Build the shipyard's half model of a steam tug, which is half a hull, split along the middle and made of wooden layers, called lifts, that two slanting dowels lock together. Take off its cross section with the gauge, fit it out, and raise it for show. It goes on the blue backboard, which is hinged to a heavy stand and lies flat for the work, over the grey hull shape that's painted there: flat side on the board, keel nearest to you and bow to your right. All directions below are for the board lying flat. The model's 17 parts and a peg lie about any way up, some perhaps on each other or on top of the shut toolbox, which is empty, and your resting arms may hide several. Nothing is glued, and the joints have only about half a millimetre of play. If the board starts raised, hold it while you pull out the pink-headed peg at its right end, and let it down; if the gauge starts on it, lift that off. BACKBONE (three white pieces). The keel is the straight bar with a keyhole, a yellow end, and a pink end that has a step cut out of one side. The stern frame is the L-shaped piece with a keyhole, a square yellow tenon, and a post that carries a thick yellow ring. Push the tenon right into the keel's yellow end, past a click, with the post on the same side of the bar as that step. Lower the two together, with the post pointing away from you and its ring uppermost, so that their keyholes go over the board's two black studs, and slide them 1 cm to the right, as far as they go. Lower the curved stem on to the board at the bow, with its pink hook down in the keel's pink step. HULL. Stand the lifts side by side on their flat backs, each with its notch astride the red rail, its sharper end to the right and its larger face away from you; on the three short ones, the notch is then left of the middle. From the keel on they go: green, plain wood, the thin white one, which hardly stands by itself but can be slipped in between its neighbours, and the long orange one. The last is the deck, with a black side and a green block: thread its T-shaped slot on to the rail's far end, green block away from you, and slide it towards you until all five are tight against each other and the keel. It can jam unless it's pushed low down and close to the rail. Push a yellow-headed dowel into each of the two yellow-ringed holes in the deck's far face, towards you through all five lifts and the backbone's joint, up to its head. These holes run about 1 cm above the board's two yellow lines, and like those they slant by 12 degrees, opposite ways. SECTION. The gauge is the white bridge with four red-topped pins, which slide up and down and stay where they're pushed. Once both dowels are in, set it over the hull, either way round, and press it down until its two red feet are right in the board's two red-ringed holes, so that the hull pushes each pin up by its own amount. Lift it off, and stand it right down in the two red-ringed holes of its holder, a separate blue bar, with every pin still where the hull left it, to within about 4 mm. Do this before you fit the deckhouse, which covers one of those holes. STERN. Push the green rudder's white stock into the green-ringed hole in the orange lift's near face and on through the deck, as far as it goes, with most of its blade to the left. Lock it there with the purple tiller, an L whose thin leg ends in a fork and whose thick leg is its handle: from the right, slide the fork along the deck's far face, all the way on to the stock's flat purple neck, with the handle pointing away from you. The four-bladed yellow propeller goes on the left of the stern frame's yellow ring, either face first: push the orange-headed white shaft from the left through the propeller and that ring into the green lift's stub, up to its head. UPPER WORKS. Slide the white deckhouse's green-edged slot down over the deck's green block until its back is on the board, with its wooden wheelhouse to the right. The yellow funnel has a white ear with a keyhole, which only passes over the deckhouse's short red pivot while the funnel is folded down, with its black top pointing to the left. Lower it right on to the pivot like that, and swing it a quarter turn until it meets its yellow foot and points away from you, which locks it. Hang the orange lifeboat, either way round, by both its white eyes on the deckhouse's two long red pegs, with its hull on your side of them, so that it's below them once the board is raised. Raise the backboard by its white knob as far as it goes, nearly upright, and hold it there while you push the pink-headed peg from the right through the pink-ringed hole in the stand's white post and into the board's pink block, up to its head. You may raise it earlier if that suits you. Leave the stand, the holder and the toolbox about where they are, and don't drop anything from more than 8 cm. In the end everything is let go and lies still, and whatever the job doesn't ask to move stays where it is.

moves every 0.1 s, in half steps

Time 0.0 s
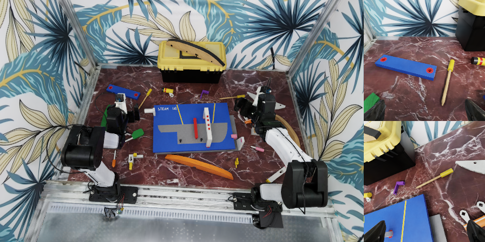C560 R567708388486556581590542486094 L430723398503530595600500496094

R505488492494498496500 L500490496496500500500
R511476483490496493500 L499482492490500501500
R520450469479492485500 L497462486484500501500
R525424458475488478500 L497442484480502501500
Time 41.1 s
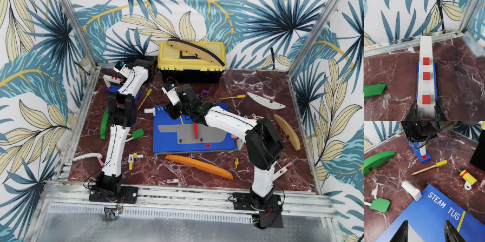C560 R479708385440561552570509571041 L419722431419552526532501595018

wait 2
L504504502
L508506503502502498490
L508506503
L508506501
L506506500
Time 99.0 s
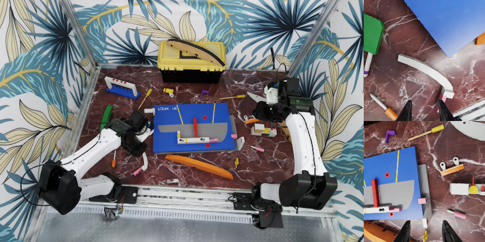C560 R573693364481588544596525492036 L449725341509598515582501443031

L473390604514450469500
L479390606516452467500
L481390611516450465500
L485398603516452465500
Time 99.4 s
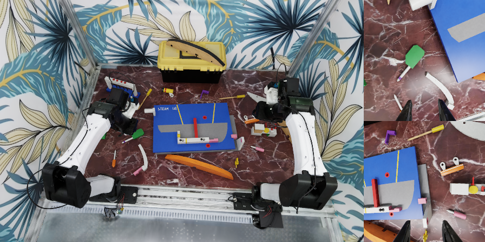C560 R573693364481588544596525492036 L443708359517594529594493467031

L488404597516454465500
L493422577512460469500
L496432566510466473500
L501448548509474477500
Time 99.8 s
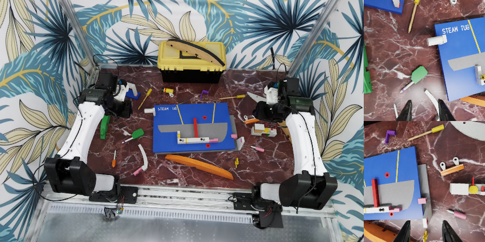C560 R573693364481588544596525492036 L440697371521590538598483485031

L502460538507480482500
R473510492502484496500 L504474524505488486500
R445518482502468494500 L503478520505492490500
R400532466505444490500 L505482516503494492500
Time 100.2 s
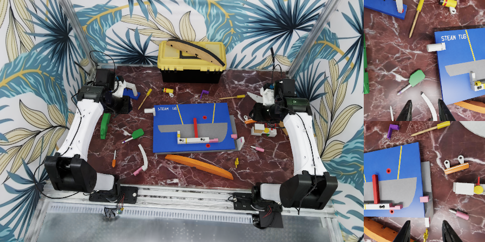C560 R568696363478589541597524500036 L440695373522589540597480490031

R371536456509424487500 L505482516506496494500
R357536453513414487500 L505482514506496494500
R357536457515412487500 L505484514506496494500
R357538461515412487500 L503484512506498494500
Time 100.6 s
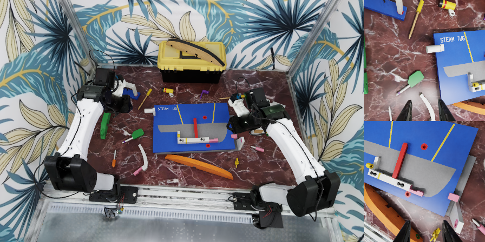C560 R544702353466589530588519544036 L440694373523588541597478492031

R357540461515410485500 L503490510
R355546463515410485500 L501494508
R355552461513410485500 L502498506
R355550461515410487500 L500498504
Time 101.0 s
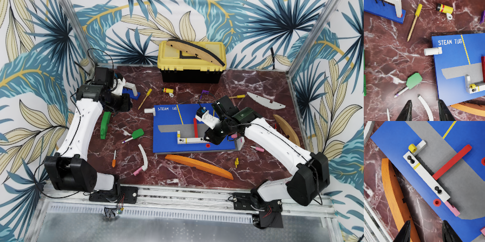C560 R520711345462591514558512581036 L440693374525587542597477492031

R353542463515410489500
R347532466518408493500
R345530466518408495500
R347534460516406493500
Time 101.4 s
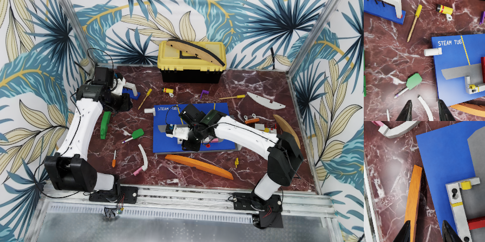C560 R496718338464593501515505599036 L440693374525587542597477492031

R351538456513406491500
R355542451511404489500
R362544445509404485500
R386542445507412486500
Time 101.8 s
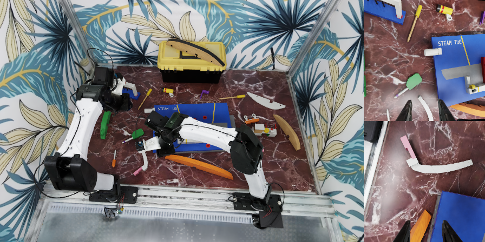C560 R469725333468595492469498595036 L440693374525587543597477492031

R410540448505422484500
R449532455501438484500
R472526464499452484500
R496522470497466484500
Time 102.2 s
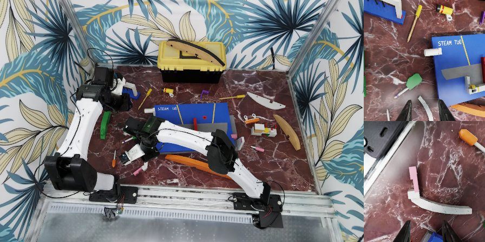C560 R455728330474596487443495582036 L440693374525587543597477492031

R506520474497476484500
R512518475495484486500
R515516479495488488500
R515516481495492490500
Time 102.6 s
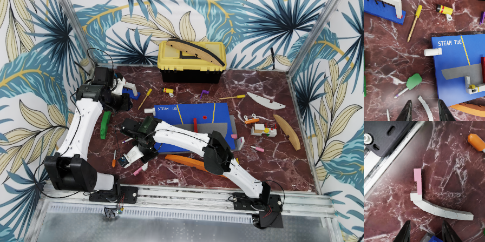C560 R455729328477596486438497578036 L440693374525587543597477492031

R511514483495494492500
R509514485495494492500
R509514485495494492500
R507512486498496494500
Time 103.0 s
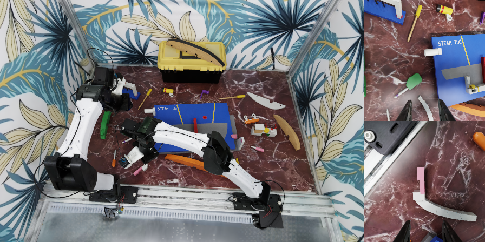C560 R455730328479597485437498577036 L440693374525587543597477492031

R505508488
R503504492
R504504498
R504502502
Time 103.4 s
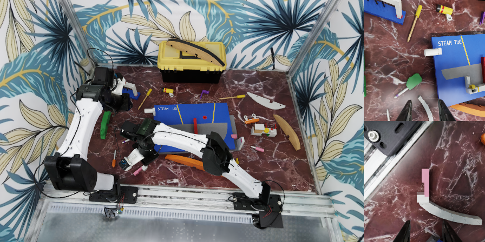C560 R456731326481597484436500577036 L440693374525587543597477492031

hold
hold
R500496502
R498494504
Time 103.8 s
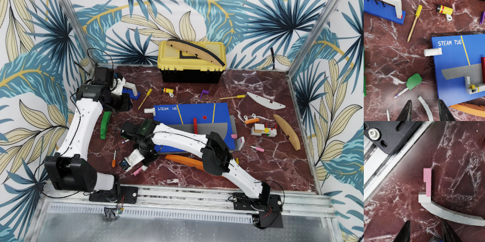C560 R456732326482597484436501576036 L440693374525587543597477492031

R498494504
R496492504
R498492502
R498492502
R498492502
R498492502
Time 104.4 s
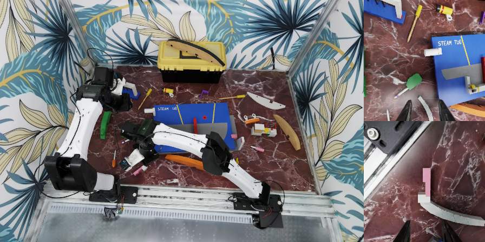C560 R456732326481597484436500577036 L440693374525587543597477492031

R498492502
R498492500
R498492500
R498492500
R496514496498498502500
R493532492
R493544488
R493544488
R487534489
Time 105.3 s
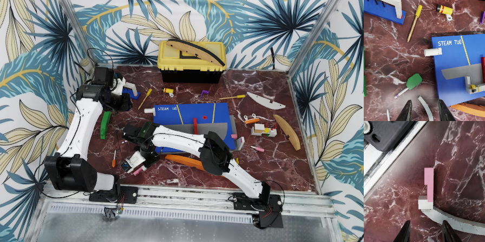C560 R457738326482597483436501577036 L440693374525587543597477492031

R487528487
R489524487
R491524485
R491522485
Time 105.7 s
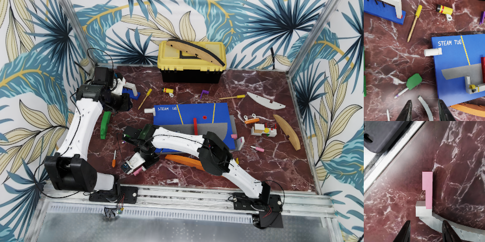C560 R455740326481597484435500576036 L440693374525587543597477492031

R493526484
R495530484
R495530484
R497526484
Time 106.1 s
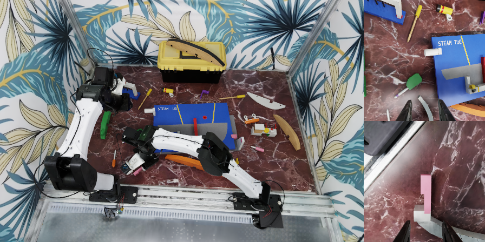C560 R455741325479597484435498576036 L440693374525587543597477492031

R499526484
R501526486496498494500
R503526486496498494500
R503524486496498494500
R501524486496498494500
